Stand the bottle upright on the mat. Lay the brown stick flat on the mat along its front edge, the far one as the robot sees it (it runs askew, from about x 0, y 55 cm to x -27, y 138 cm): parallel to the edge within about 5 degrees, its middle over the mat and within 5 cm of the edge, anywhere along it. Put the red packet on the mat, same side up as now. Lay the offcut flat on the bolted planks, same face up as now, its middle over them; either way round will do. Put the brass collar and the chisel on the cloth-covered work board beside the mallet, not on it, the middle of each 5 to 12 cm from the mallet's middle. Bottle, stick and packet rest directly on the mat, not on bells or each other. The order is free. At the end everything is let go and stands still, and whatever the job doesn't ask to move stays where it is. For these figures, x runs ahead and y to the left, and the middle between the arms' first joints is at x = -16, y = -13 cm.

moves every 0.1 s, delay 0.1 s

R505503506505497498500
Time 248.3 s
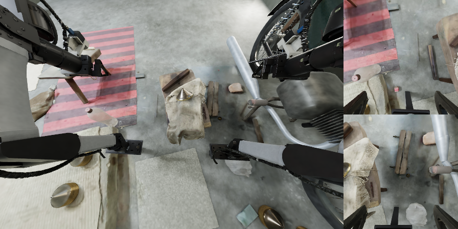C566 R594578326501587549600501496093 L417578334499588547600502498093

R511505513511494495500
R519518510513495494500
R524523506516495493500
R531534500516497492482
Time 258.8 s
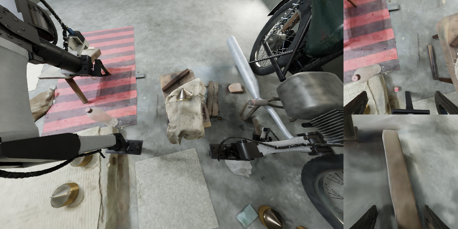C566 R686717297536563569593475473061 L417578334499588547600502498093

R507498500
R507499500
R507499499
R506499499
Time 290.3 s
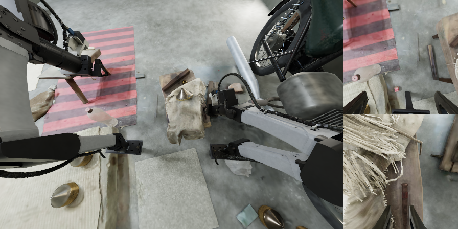C566 R553646322471585544596528510027 L417578334499588547600502498093

R502515492496499498500
R503516491495500498500
R503517490495500497500
R503515491496500498500
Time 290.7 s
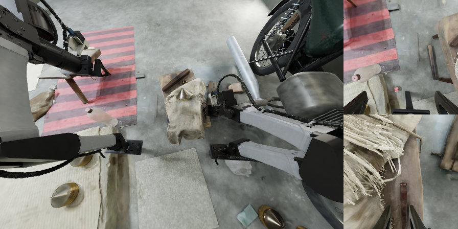C566 R553647321471586542596527510027 L417578334499588547600502498093

R502512492497499498500
R502510493497500498500
R502509494497500498500
R502509494497500498500
R503509494497500498500
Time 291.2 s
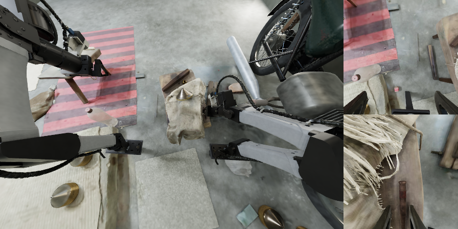C566 R553648320471586541596527510027 L417578334499588547600502498093

R503508495
R502506496
R501503498
hold
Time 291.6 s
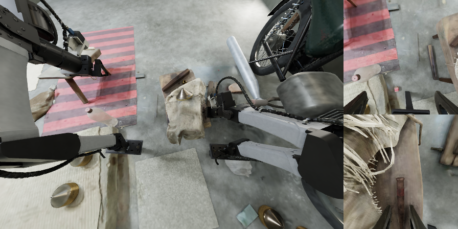C566 R553651319472588539596527510027 L417578334499588547600502498093

R501500501501500500473
R501500500501500500473
R500500500500500500491
R500500500500500500492
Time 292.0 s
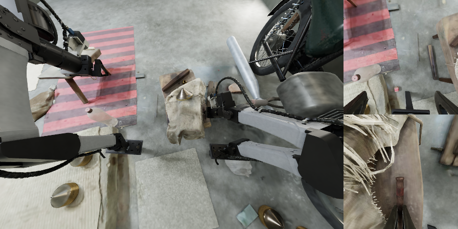C566 R553651319472588539596527510009 L417578334499588547600502498093

R500500500500500500492
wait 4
R504496491496499498492
R507492481492498497492
R509482483493498497492
R510474489496498498492
R510468499499499500492
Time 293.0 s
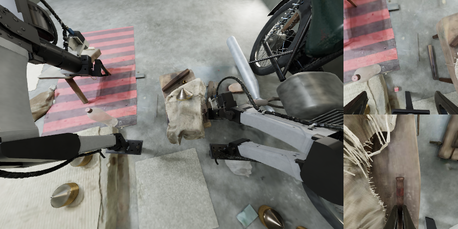C566 R555648315474590534596525509009 L417578334499588547600502498093

R512467503500501501492
R514469503499502500492
R514470503498503500492
R516463511499509500492
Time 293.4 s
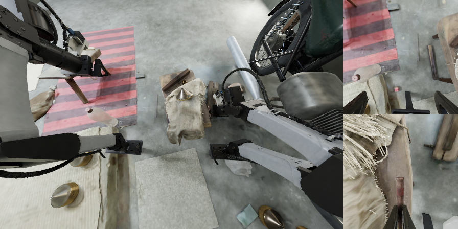C566 R560640317476590536597524505009 L417578334499588547600502498093

R517457519499514500492
R512450538501519499492
R508450553502522498492
R496461563501521498492
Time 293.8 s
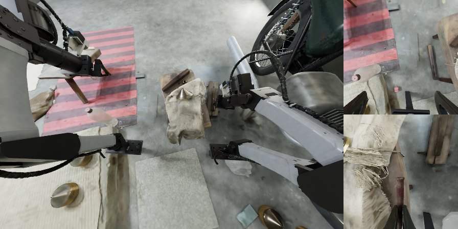C566 R563625328482589541597523492009 L417578334499588547600502498093

R487471566501519499492
R476482565500516500492
R473488565500515500492
R472494565500515500492
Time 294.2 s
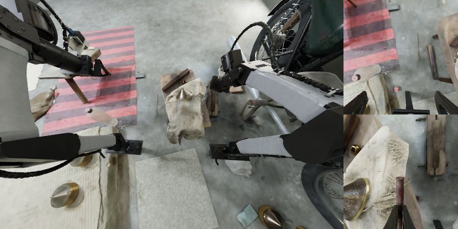C566 R556620351489590543595522477009 L417578334499588547600502498093

R471499565500515499492
R470505563500514499492
R470509561500513499492
R472512555500512499492
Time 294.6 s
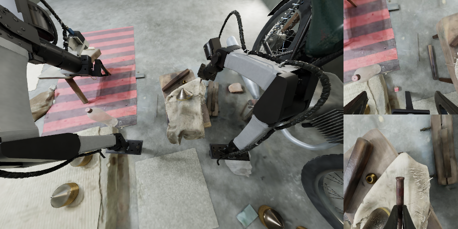C566 R544623373494590544592522467009 L417578334499588547600502498093

R475514550501510499492
R480514540501508499492
R484514533502506499492
R488511521502502500492
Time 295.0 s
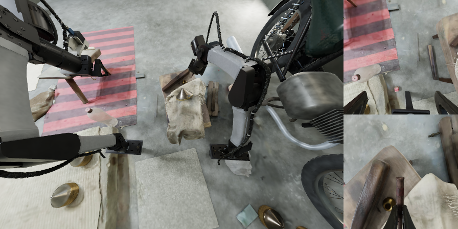C566 R535629389497589546589523461009 L417578334499588547600502498093

R490508513502499502492
R493502507
R494498507502499502492
R495499505
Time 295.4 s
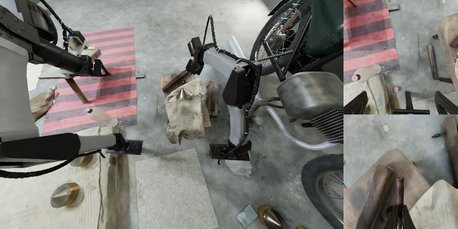C566 R533631391496589546589524461009 L417578334499588547600502498093

R496499504
R496499504
R496499504
R496498504
R497498504
